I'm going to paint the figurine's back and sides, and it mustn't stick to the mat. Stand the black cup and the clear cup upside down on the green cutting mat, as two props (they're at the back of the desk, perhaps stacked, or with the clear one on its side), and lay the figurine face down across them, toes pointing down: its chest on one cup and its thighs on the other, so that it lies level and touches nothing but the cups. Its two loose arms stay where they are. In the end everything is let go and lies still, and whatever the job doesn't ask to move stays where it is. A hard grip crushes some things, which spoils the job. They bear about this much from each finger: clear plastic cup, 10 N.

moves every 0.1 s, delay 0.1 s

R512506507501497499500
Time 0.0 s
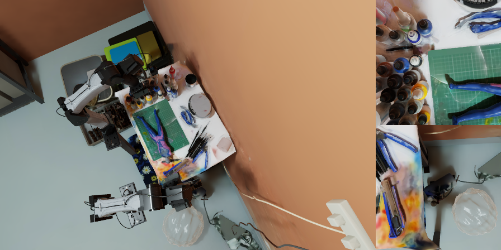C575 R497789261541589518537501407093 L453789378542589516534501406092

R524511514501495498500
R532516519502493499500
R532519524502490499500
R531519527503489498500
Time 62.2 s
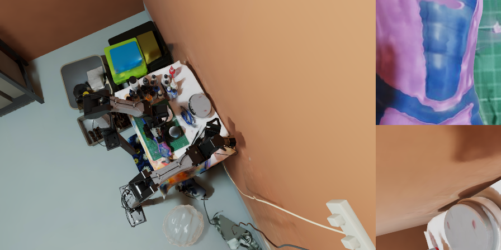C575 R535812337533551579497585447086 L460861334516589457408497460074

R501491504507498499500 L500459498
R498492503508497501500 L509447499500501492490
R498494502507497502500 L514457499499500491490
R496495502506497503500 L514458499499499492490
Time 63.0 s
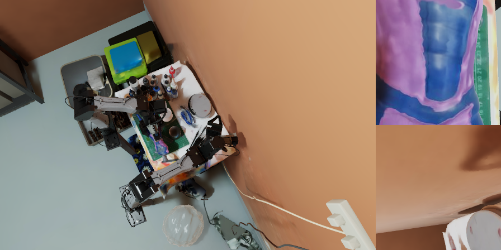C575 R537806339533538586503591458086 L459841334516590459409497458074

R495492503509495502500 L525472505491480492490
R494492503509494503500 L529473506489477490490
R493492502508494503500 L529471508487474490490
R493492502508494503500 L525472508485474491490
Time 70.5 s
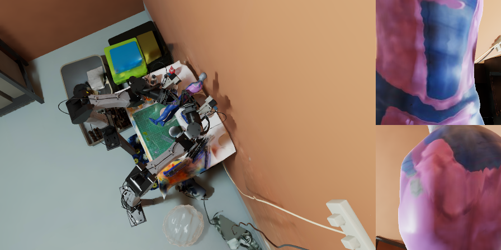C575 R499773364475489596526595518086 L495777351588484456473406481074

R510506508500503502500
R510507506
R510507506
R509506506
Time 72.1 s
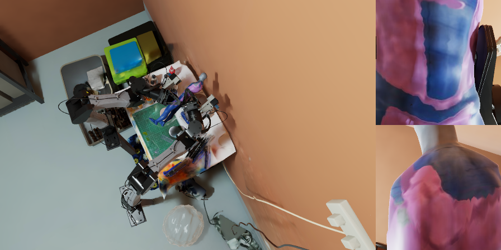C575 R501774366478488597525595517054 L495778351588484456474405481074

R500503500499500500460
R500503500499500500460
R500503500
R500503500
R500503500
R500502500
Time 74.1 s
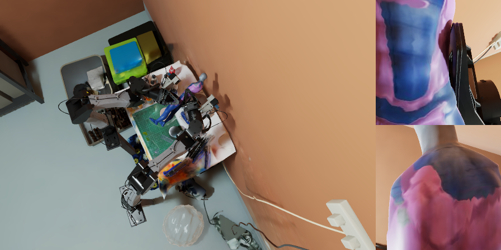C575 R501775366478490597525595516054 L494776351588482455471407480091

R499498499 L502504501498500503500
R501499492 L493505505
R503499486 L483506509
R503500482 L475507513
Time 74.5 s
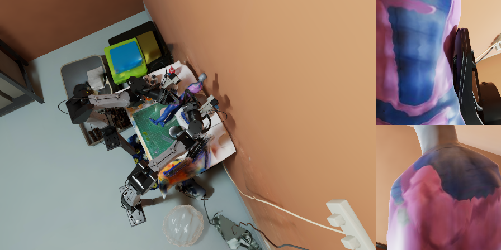C575 R501776366477489597526595517054 L494777352588484456473406480092

R506499479499500500490 L470507513
R510499485498504494490 L468506511
R513498491497508487490 L467504510
R509498501496509479490 L469509510499501501500
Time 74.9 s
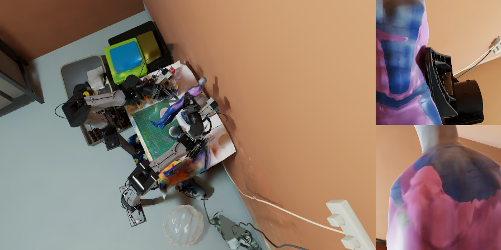C575 R502784364477496597523597509054 L484775358589480458469408477092

R503491508498508472490 L473520514497499505500
R500483510499506465490 L475520521496495505500
R495480514499504462490 L474514526498492503500
R492485513498501463490 L475508530499489502500
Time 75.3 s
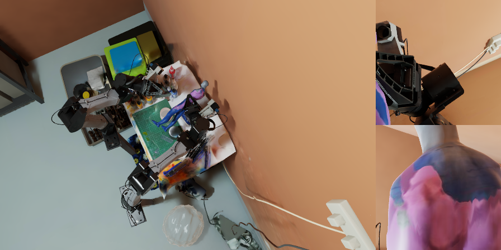C575 R503794367483516597544590493054 L474774367592479466469409472092

R492488512498499464490 L476507532499487501500
R496483508501499472490 L484509522498491502500
R496486507500497473490 L486509524497491502500
R494494506496496476490 L485505529497490502500
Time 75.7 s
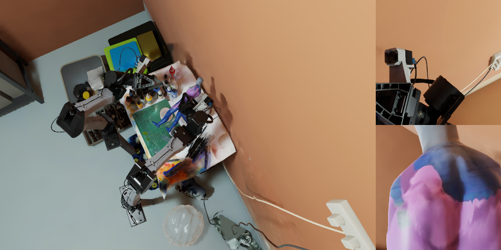C575 R500797369485528595564576487054 L467771376595478478471411464092

R495493506497496479490 L488505526497491502500
R493496508498495478490 L488499526499491501500
R492500507496494478490 L486493530500489500500
R493498506497494481490 L488492527500490499500
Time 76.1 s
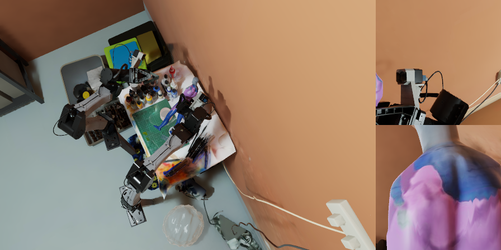C575 R497803369485540590576563485054 L463769385597477489475412460092

R491500506496492480490 L494497516499495500500
R490503504495490479490 L498502508
R487506503494487477490 L500504506
R485507503494485476490 L500505505
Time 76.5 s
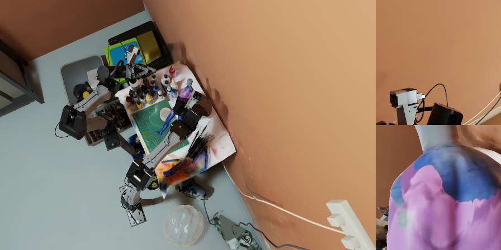C575 R493810369483552584585551486054 L461768387597477491475413458092

R485507501494483476490 L500505505
R485506500494482477490 L500505505
R486505499495481478490 L501505504
R486505499495481479490 L501505504
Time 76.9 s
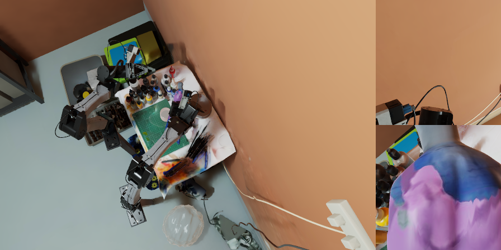C575 R487818366479566572594533496054 L461768387597477492476412459092

R485506498495479480490 L501505503
R484506497495479481490 L501504503
R484505496496478483490 L501503501
R484504494496477484490 L500503501
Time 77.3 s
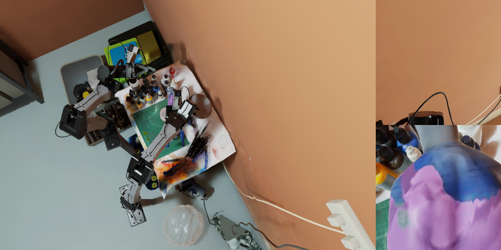C575 R480826362475579556597518517054 L461769388597477492476411460092

R485504494496477486490
R486505494496477487490
R490513498499482489490
R494519501501487492490
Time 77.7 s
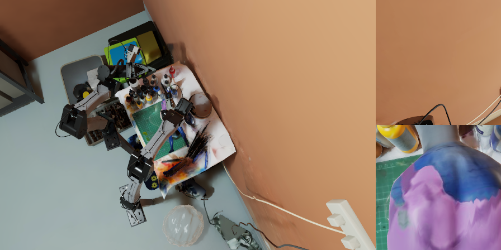C575 R475832359473585545593509537054 L461769388597477492476411460092

R496515500501493496490
R496518498499496499490
R497517501
R496518501
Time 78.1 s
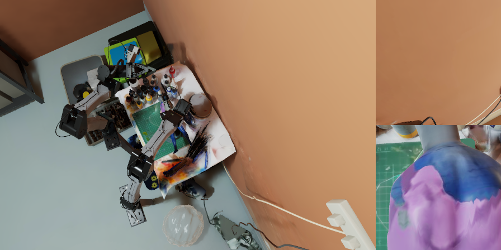C575 R476838359474586544591506541054 L461769388597477492476412460092

R495514500
R495512500
R495509502
R495506502
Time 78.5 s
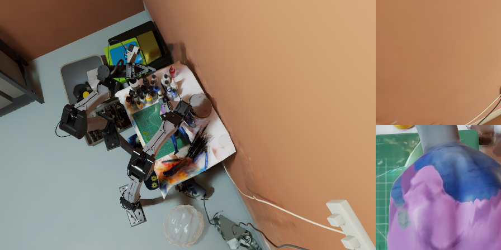C575 R476842359474586544591506542054 L461769388597477492476412460092

R495506501
R496506502
R496505501
R495506501
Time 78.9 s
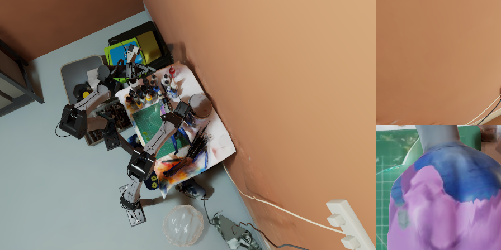C575 R475845359474586544591506542054 L461769388597477492476411460092

R495506501
R496505502
R495505500
R495505499
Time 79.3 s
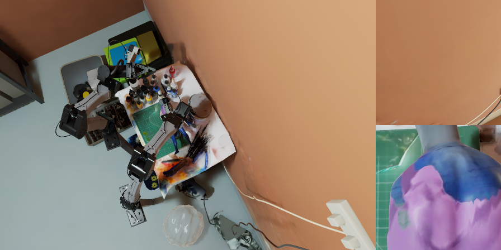C575 R476845359475586545591505542054 L461769388597478492476411460092

R494504499
R494505499
R494504499
R495504499
R495504499
R495504499
R495504499
R495504499
R495504499
R495504499
R495504499
R497500500
R500496501
R499494501
R499492502
R498492501501502501490
R497492500
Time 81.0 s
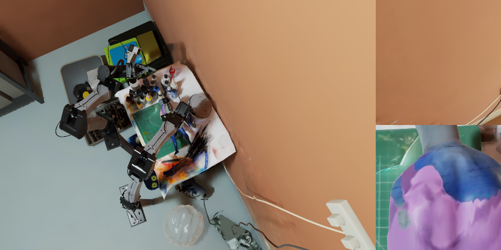C575 R476845359474586544591505542054 L461769388597478492476411460092

R495493498
R494494497500503502490
R495496497500503502490
R495497497499503502490
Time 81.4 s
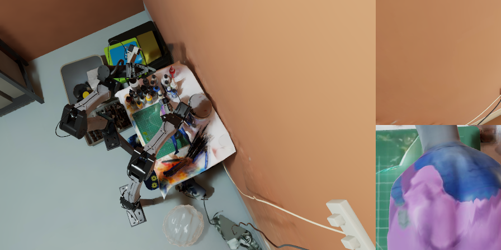C575 R475845359475586545591504542054 L461769388597478492476411460092

R495498497499502502490
R495499497499502502490
R495500497498502503490
R495502497498502503490
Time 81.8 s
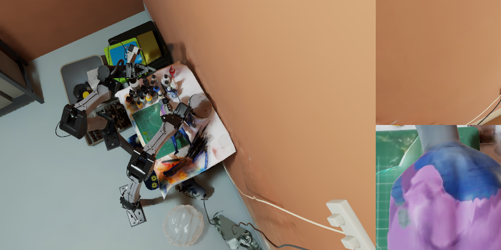C575 R475845359475585546591504542054 L461769388597478492476411460092

R495501497498502503490
R495501497498502503490
R495501497498502503490
R495501497498502503490
R495501497498502503490
R495501497498502503490
R495501497498502502490
R495501497498502502490
R497501498
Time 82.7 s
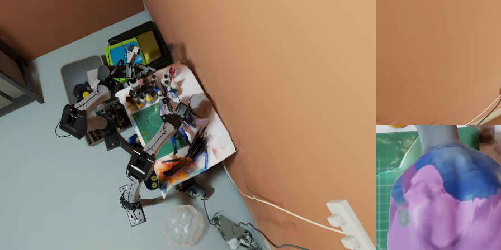C575 R475845359475585546592505539054 L461769388597478492476411460092

R497501499
R497501499
R498501499
R498501499
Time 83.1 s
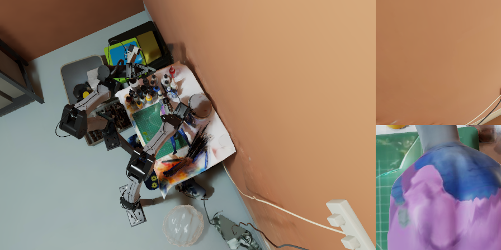C575 R475845359475585546592506539054 L461769388597478492476411460092

R498501499
R498501499
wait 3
R499501500500499500540
R499501500500499500540
R501499502501499499530
R513491508505501497500
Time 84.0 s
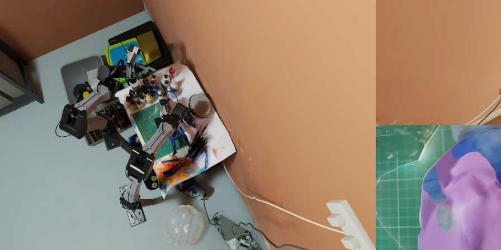C575 R470848356471587541591511540092 L461769388597478492476411460092

R516491507505501497500
R513491507505501497500
R512492506504501497500
R510494503503501498500
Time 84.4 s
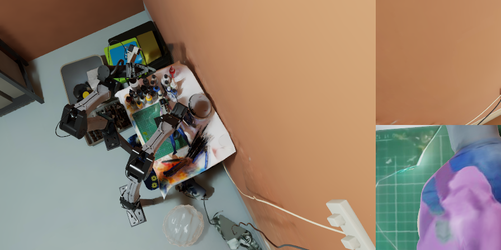C575 R472847358473586543591508541092 L461769388597478492476411460092

R507496502
R506490497
R505483493
R506477488
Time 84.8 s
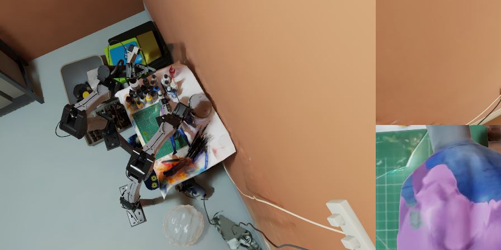C575 R474845358474586544591507540092 L461769388597478492476411460092

R506471487
R508460485
R509449483504499498500
R511441482506499498500
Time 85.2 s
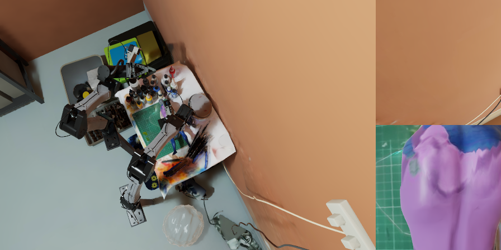C575 R478839351473587540592511538092 L461769388597478492476411460092

R511438482507499497500
R505453488506498498500
R500469495506498498500
R495482499504498499500
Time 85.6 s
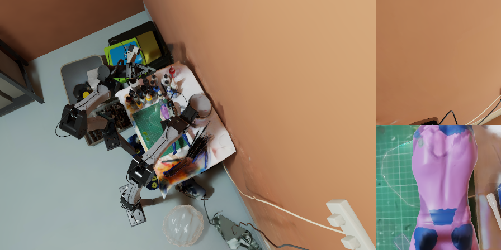C575 R482828347474587543592508539092 L461769388597478492476411460092

R493487498503498500500
R493487498
R493487498
R494488498
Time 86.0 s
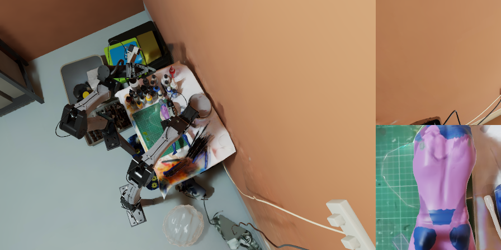C575 R481827348474586544591507540092 L461769388597478492476411460092

R495491498
R496497499
R498502499
R498504499
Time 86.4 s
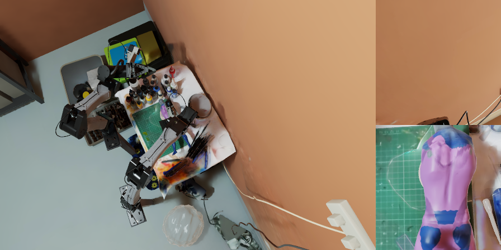C575 R480824347474585546591506540092 L461769388597478492476411460092

R498504499
R499504499
R499504499
R499503499
R499502500
R500502500
hold
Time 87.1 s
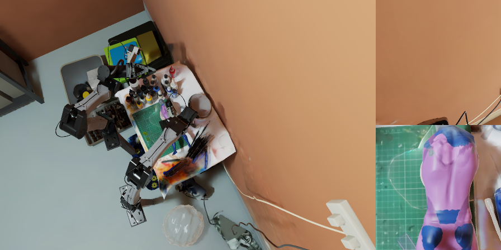C575 R480824347474585545591506540092 L461769388597478492476411460092

hold
hold
hold
hold
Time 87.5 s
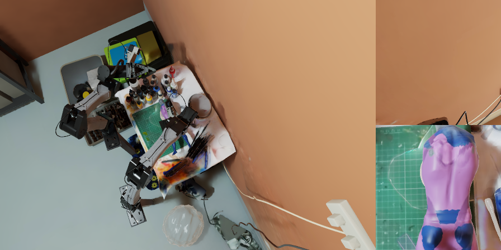C575 R480824347474585545591506540092 L461769388597478492476411460092

hold
hold
hold
hold
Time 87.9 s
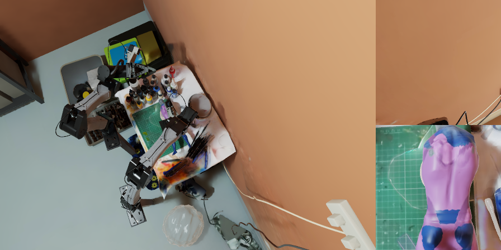C575 R480824347474585545591506540092 L461769388597478492476411460092

hold
hold
hold
hold
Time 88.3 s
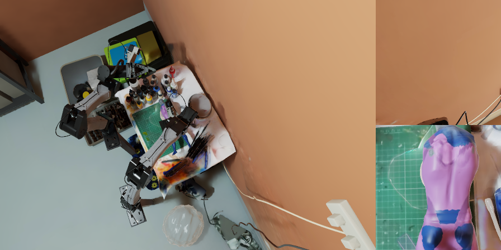C575 R480824347474585545591506540092 L461769388597478492476411460092

done
